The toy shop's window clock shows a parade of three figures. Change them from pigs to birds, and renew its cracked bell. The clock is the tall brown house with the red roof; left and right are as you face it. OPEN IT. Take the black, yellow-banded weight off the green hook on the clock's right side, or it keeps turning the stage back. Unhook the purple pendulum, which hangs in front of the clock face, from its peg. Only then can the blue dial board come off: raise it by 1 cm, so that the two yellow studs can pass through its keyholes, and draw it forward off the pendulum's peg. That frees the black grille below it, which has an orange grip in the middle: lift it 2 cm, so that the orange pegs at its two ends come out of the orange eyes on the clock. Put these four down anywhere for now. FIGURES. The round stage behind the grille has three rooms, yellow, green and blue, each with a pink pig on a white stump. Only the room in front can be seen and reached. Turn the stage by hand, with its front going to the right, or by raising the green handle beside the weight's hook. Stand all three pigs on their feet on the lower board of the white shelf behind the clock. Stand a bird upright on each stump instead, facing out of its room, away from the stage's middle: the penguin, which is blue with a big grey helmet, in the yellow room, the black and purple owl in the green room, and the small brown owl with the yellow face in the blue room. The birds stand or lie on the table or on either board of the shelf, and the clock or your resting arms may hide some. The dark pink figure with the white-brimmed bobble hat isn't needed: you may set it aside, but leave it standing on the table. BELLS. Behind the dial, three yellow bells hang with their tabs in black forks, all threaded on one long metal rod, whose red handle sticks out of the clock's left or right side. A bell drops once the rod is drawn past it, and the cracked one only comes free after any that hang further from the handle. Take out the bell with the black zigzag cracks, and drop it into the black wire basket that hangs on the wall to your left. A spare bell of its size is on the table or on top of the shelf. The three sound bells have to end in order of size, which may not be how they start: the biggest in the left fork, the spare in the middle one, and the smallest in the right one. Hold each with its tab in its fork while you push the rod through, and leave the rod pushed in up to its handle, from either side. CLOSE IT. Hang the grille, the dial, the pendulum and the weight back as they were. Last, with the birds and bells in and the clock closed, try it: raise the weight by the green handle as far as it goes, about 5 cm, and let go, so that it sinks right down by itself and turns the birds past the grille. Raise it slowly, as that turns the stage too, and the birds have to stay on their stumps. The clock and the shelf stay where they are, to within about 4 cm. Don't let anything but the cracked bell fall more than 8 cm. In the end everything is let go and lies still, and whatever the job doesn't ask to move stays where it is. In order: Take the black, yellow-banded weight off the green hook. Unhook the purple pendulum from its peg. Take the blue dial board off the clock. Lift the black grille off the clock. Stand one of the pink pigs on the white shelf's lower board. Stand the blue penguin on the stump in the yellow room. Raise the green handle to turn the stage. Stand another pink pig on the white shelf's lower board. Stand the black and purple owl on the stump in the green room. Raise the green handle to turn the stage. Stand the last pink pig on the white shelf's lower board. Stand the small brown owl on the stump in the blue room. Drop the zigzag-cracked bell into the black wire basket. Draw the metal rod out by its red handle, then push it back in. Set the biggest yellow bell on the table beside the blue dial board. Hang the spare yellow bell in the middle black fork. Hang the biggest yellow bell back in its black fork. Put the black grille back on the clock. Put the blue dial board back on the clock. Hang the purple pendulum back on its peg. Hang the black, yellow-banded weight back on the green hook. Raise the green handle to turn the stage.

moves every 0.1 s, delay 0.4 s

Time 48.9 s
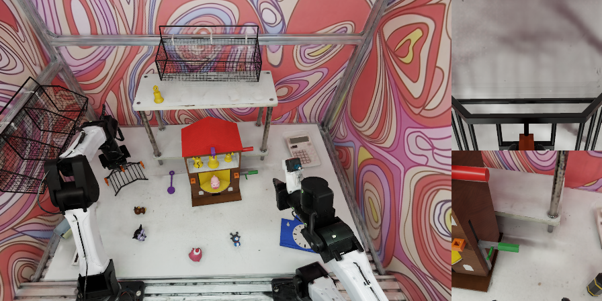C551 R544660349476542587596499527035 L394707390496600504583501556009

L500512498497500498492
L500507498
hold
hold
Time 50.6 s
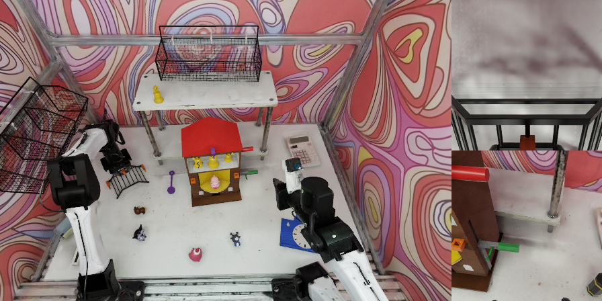C551 R544660349476542587596499527035 L394712389499600499583501556031

L514464483503505501500
L524468474507509501500
L534471466512513502500
L540468471519516503500
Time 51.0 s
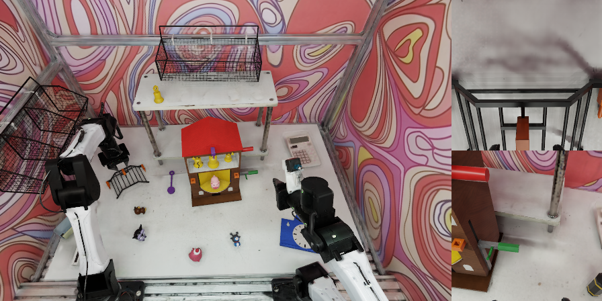C551 R544660349476542587596499527035 L394704391499600501583500556031

L545469474525519503525
L548472474528520503525
L551473471530521503512
L553472470531522503500
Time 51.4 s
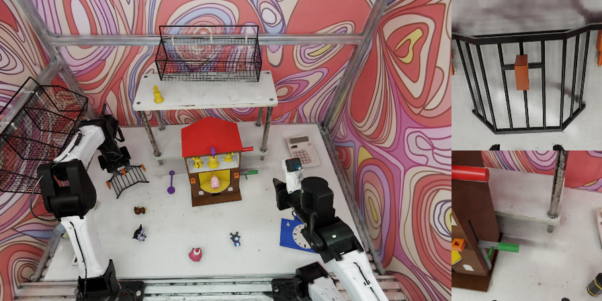C551 R544660349476542587596499527035 L401698380499600502587500549031

L556472474533521504500
L558474476534518504500
L561481483535513504500
L562485490535507503500
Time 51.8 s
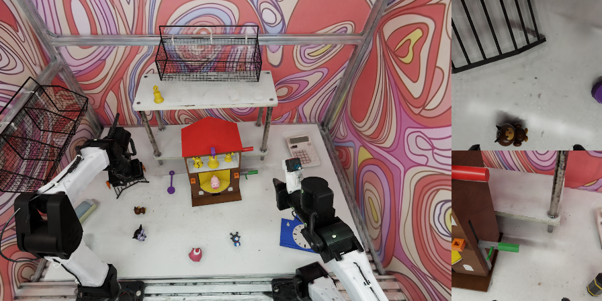C551 R544660349476542587596499527035 L419692365501598521596493527056

L564489502537499501500
L566491511539493499500
L566491516541488496500
L567492519542486495500
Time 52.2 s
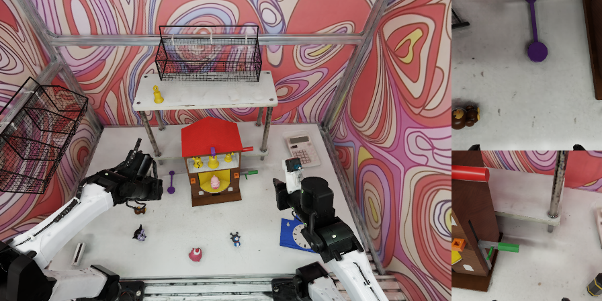C551 R544660349476542587596499527035 L441687352507589546600494497056

L566490519542486493500
L565486518542486491500
L555478517538487489500
L548470516535489487500
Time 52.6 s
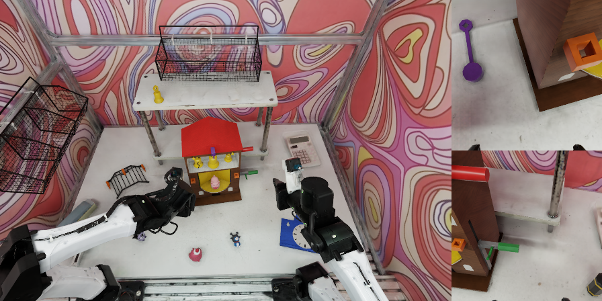C551 R544660349476542587596499527035 L465691348507572569599502488056

L527466514526490486500
L511469510518492489500
L501473507512494491500
L500478505509495493500
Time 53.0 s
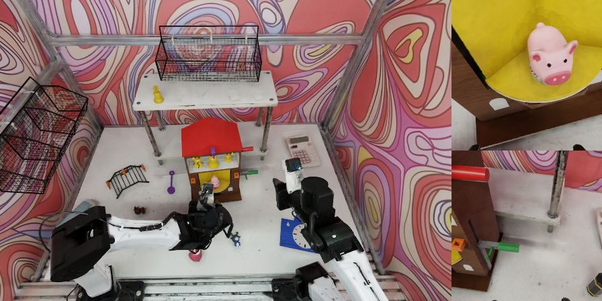C551 R544660349476542587596499527035 L486697350503548588599509492056

L500482503507496495500
L499484503506497495500
L500487502504498496500
L500491501503499497500
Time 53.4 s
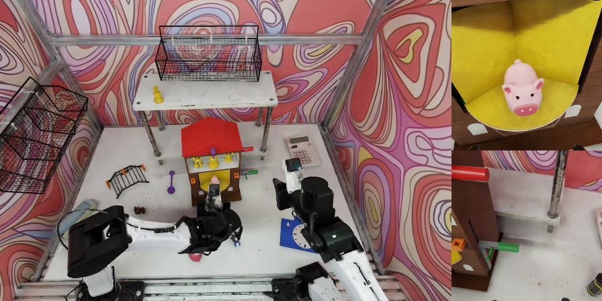C551 R544660349476542587596499527035 L491693352501535594600503497056

L500494500
L500495499
L500497499
L499498499
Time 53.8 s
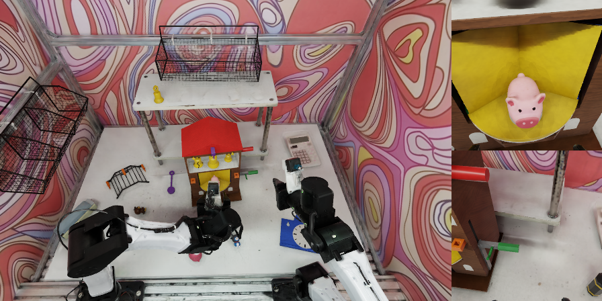C551 R544660349476542587596499527035 L491691353500531595600500500056

hold
hold
L499502499
L499503499
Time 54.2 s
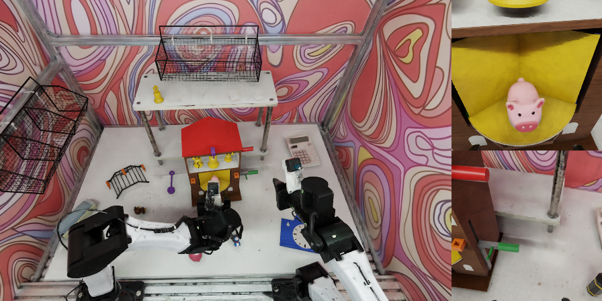C551 R544660349476542587596499527035 L492689354500530596600499501056

L499503499
L499503499
L499503499
L499503499
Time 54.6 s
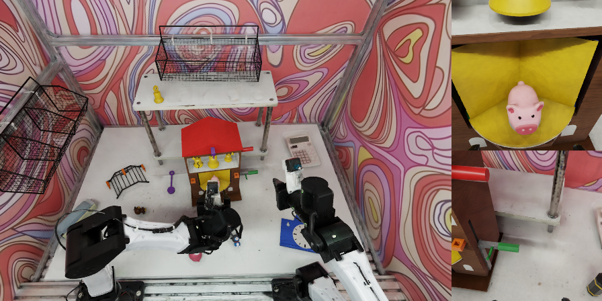C551 R544660349476542587596499527035 L491689354500529596600498500056

L499503499
L500502500
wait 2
L501504508499494500500
L503507517499488500500
L503508525500487500500
L499513527500488501500
L490516528500490502500
L491513528501493501500
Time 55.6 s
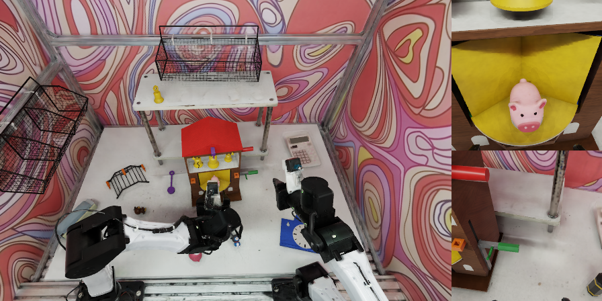C551 R544660349476542587596499527035 L492689354499530595600499501056

L494510528501495500500
L498508529501497499500
L501507522
L505506515
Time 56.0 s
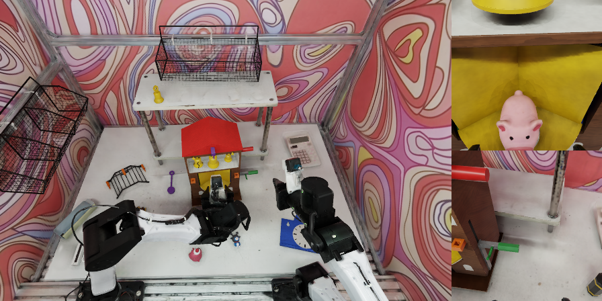C551 R544660349476542587596499527035 L492691360491531595600499510056

L506504509
L506504507
L505505507
L505505507
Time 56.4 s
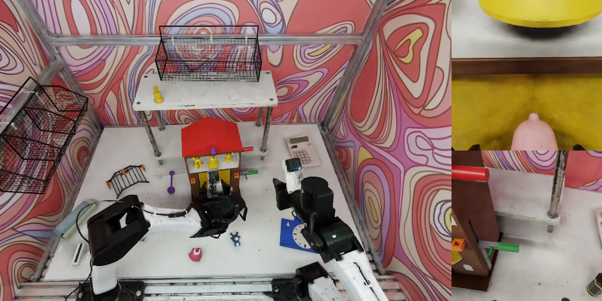C551 R544660349476542587596499527035 L490693366487531594599500514056

L504504506
L502503505
L500500503
hold
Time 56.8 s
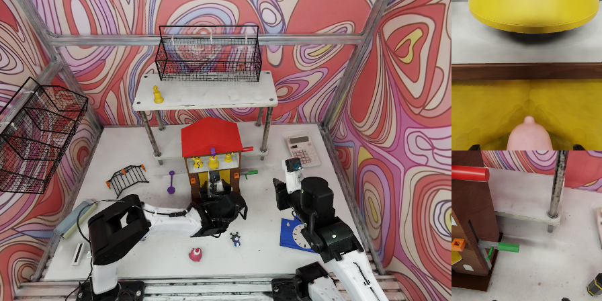C551 R544660349476542587596499527035 L491693367488530594599499513056

hold
hold
L500500500500500501465
L500500500500500501465
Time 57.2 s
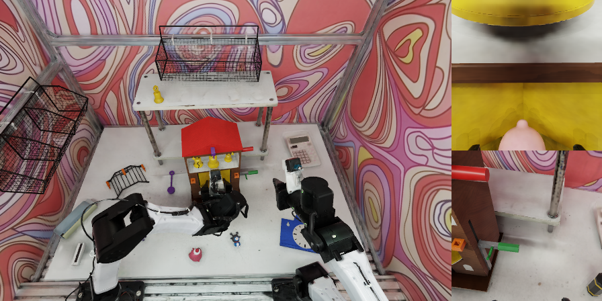C551 R544660349476542587596499527035 L491694368488531594599499513056

L500500500500500500482
L500501500500500500495
L500500499500500500495
L500500500500500500495
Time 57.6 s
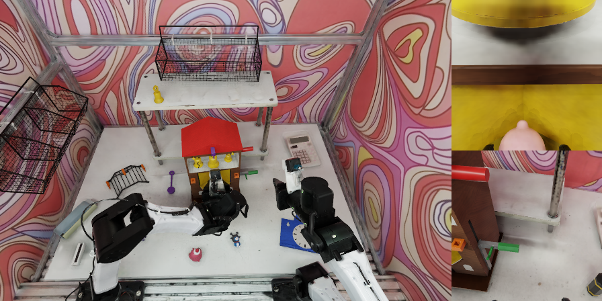C551 R544660349476542587596499527035 L491694368488531594599499513033

L500501500500500500505
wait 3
L500495495
L501489491
L502484478
L502479468
L503475461
L501474462
L495477477503497499500
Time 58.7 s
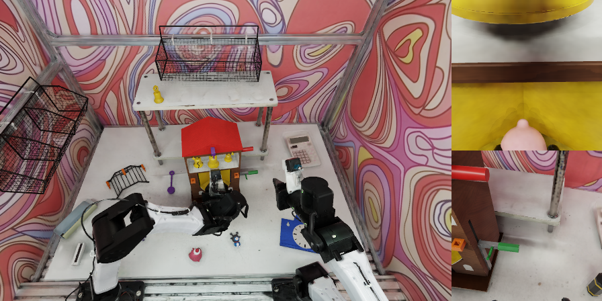C551 R544660349476542587596499527035 L491694368487531594599500513026

L491482488503496499500
L485483493504499499500
L482480492506504498500
R493509495493501498523 L476478491508507497500
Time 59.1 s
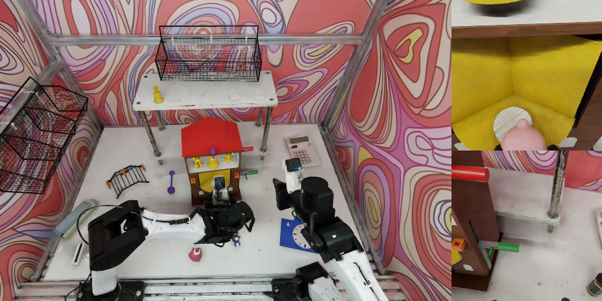C551 R544660349476542587596499527035 L495691358490533594599500510026

R485518489486501496523 L478476492508510496500
R476531481475503493512 L479476497508513494500
R475536476469507491500 L477477502507515493500
R477541473465510488500 L468481517505515493500
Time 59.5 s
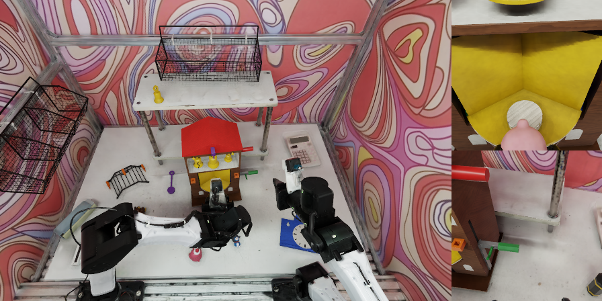C551 R543660349475542587596499528041 L491690355491531595600501509026

R480546470463513486500 L464483529503515493500
R482546468463513485500 L464490543498511494500
R481544466463513486500 L468496549495508495500
R480541465463512486500 L466498557494503496500
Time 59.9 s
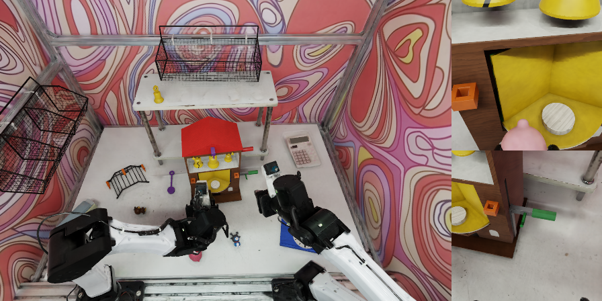C551 R530669343474564572594500534058 L481688354502527596600499498025

R476539463462510487500 L459502563492500497500
R475540462462509488500 L456506565494497500500
R475540460462508488500 L455510567495494501500
R487535467472506491500 L451512568500491504500
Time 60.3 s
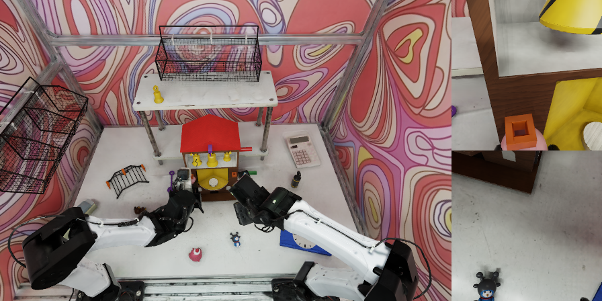C551 R519686335491591542595496530058 L469688367512532594599495489025

R496531475481505494500 L448512568504488505500
R504516483489504497500 L453506559509487506500
R506507488494503498500 L461497554513488505500
R507503492496502497500 L467493541512489503500
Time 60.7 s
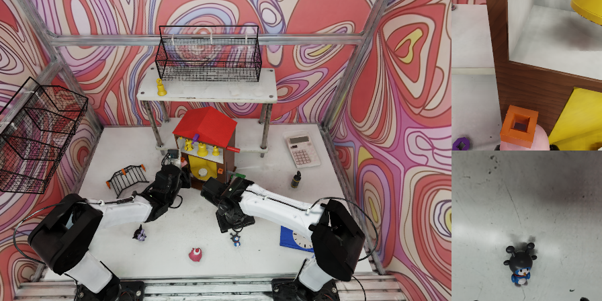C551 R508701327505600507596494526058 L459691386513539591599492490025

R508502493496502496500 L477487525510492501500
R509502493496501496500 L496483516509498500500
R509502493496501496500 L505486519508500499500
R509502493497501496500 L504493525506500499500
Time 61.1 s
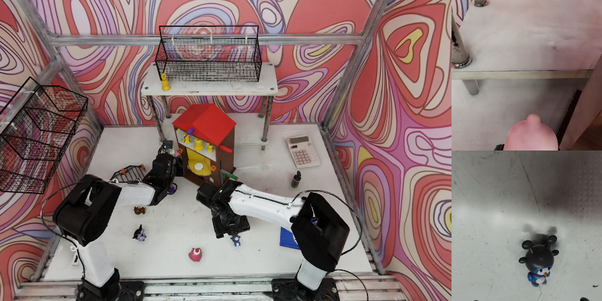C551 R506706324505600498597496524058 L447699402501539592600499499026

R508502494497501496500 L503501526504500500500
R507501496498501497500 L501504526
R500500500500500500500 L500500500500500500500
R500500500500500500500 L500500500
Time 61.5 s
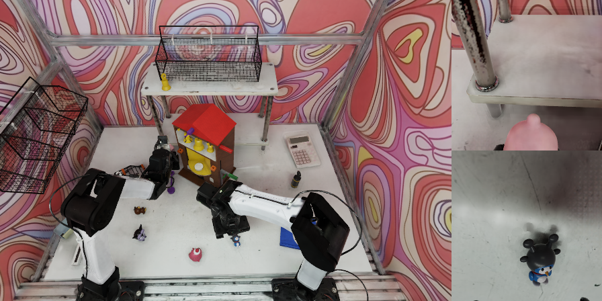C551 R507706323505600497597496524058 L443698409496533594600500504026

L499495498
L500495498
L500495497
L500495497
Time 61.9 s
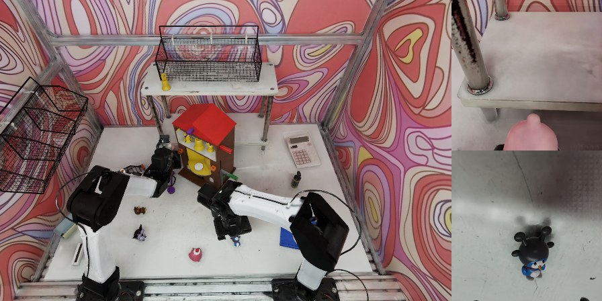C551 R508706322508600494597494523058 L443700411497534594600500504026

L500495497
L500496497
L500495497
L500496497
L500495498
L500494499
L500493500
L500493500
L501494500
L501496501
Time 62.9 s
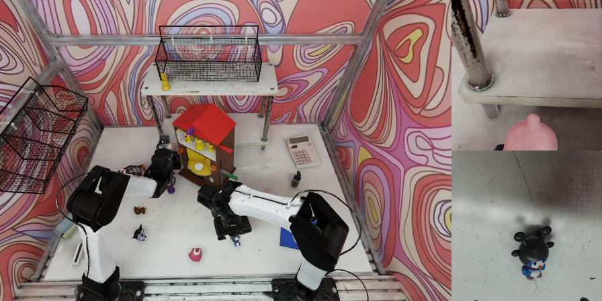C551 R508706322508600494597494523058 L443701411496535594600500504025

L500498501
hold
hold
hold
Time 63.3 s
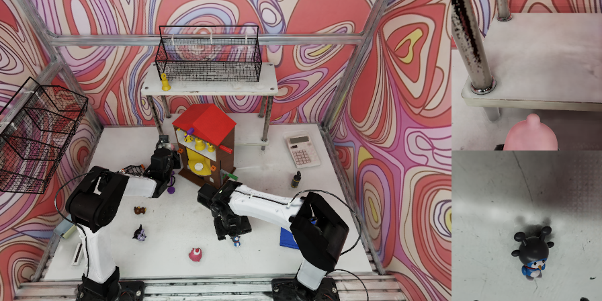C551 R508706322508600494597494523058 L443699411496534594600500504025

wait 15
L495496500
L490493500
L491490503495506501500
L490490506490511502500
L495493509483517504500
L502497511479522504500
L510504509476526505500
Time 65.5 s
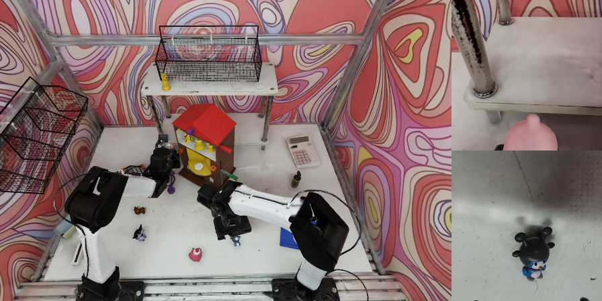C551 R508706322508600495597494523058 L442698411496533594600500504025

L514512506473528505500
L521518508473527506500
L526528511473525506500
L531541511473522507500
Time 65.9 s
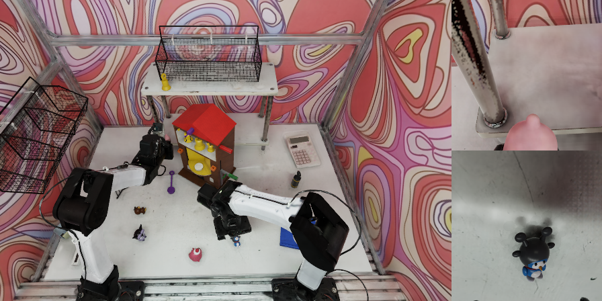C551 R508706322508600495597494523058 L439690417507541591600501492025

L532547508475518507500
L532544507478516506500
L532537509481514505500
L531533507484512504500
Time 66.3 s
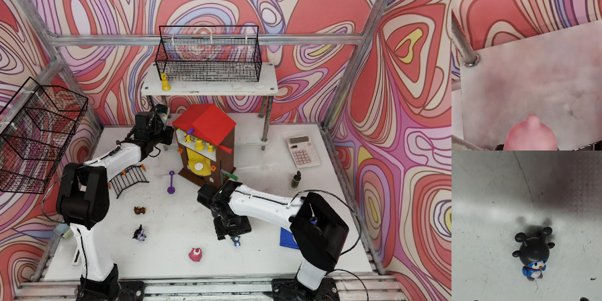C551 R508706322508600495597494523058 L444682426524553582595504470025

L527534505485510503500
L519539499486508503500
L513541499487506502500
L510543497488504502500
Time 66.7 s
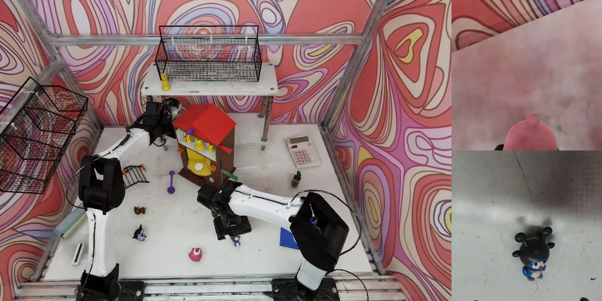C551 R508706322508600495597494523058 L452687434531563571590504457025

L510541499490503501500
L509534497492503501500
L508529495493503501500
L507524494494502500500
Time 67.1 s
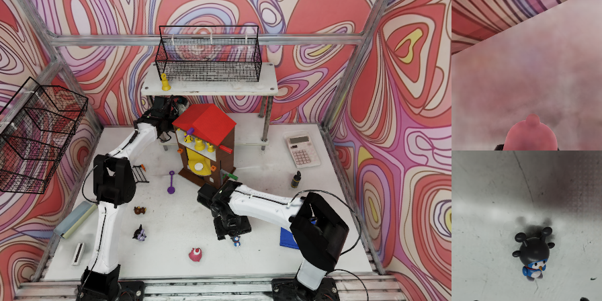C551 R508706322508600495597494523058 L457690438533567566588504452025

L506521495494502500500
L506521495494502500500
L506521495494502500500
L505521495494502500500
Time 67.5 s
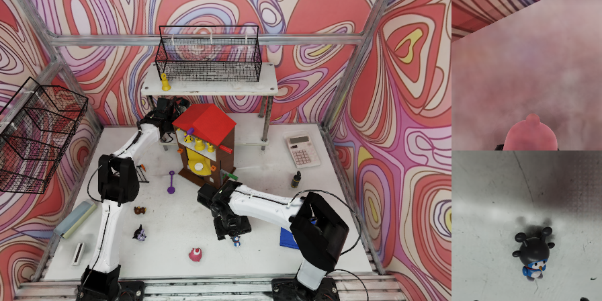C551 R508706322508600495597494523058 L458694439533569564587503452025

L504516495495502500500
L502508497
hold
L500495501
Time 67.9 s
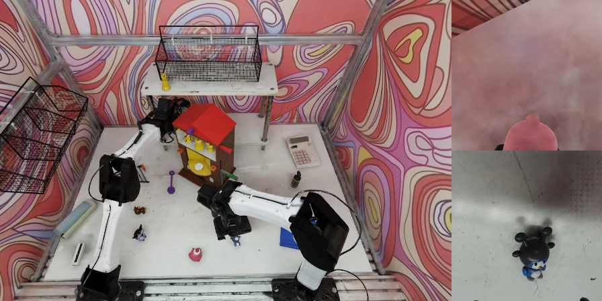C551 R508706322508600495597494523058 L459696438534571562587502451025

L499496501
L499497501
L499497501
L499497501
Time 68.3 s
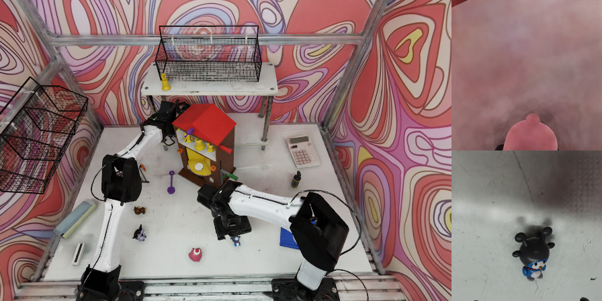C551 R508706322508600495597494523058 L460700437534573559586500450025

L499498501
L499498501
L499498501
L499498501
L499498501
L499498501
L500498500
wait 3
L500501501
L499504501
L499506502
L500508502
L500512501
L500515501
L500515500
L500516499
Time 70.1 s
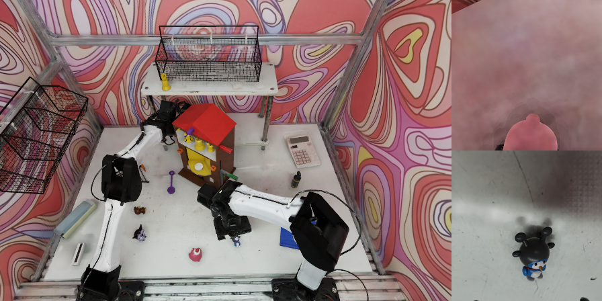C551 R508706322508600495597494523058 L460699438535572559586500449025

L499516498
L499516498
L499517497
L500516497
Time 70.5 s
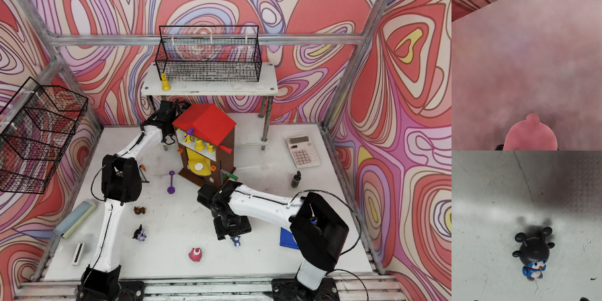C551 R508706322508600495597494523058 L460699438535571561586501449025

L500515498
L500509499
L500506500
L500505500
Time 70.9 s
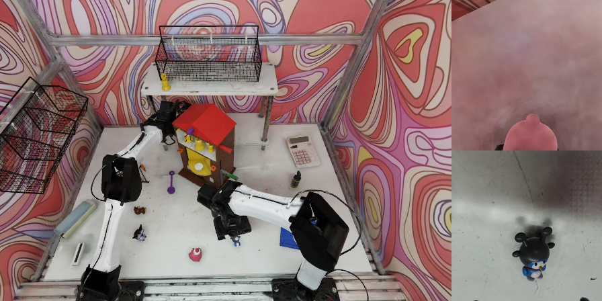C551 R508706322508600495597494523058 L460700438535572560586501449025

L500504500
L500502500
hold
hold
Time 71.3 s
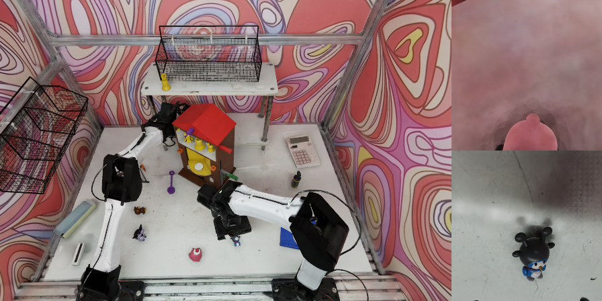C551 R508706322508600495597494523058 L460702438535572560586500449025

hold
L500499500500499500522
L500499500500499500522
L499499500500499500513
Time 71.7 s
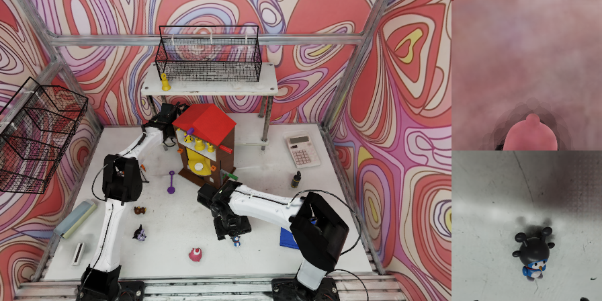C551 R508706322508600495597494523058 L460703438535573559586500449025

hold
hold
hold
hold
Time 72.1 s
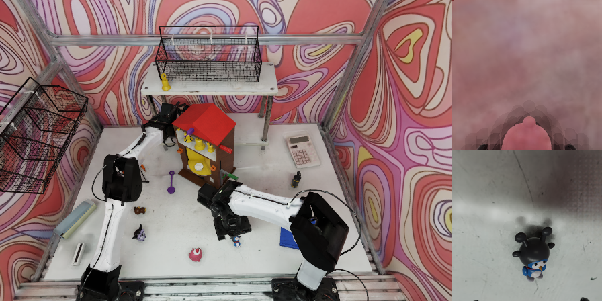C551 R508706322508600495597494523058 L460703438535573559586500449046

hold
L495493493
L490486487
L486476480
L484470476
L482464478
L480458481504500500500
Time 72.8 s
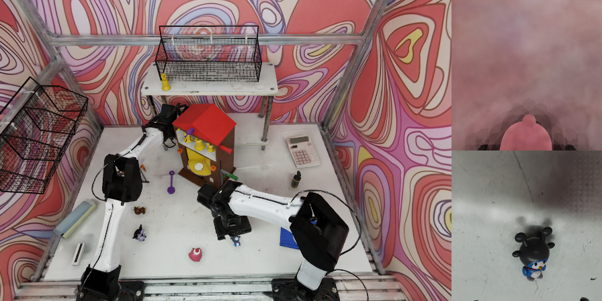C551 R508706322508600495597494523058 L460704437535573559586500449046

L486460488505500499500
L492465495505501499500
L497472500505502499500
L498478500504502499500
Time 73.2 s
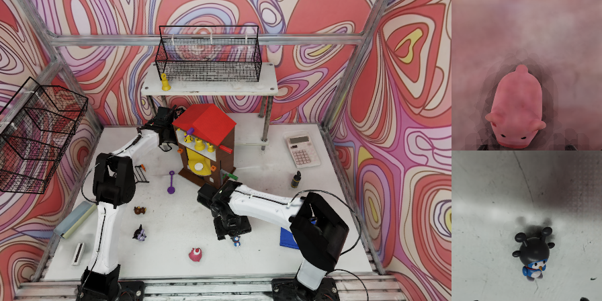C551 R508706322508600495597494523058 L456703429533576556587499450046

L498479500504502499500
L498479500504501499500
L498479500504501499500
L499482500503501499500
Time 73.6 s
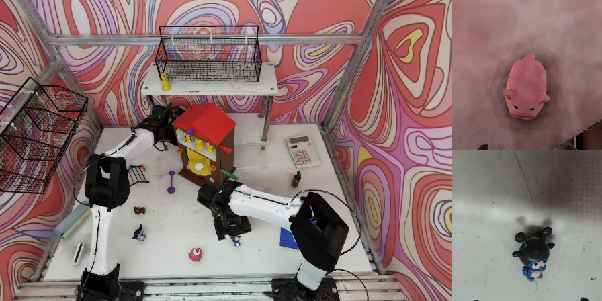C551 R508706322508600495597494523058 L454698427533575557587500451046

L500489500
hold
L500504500
L500504500
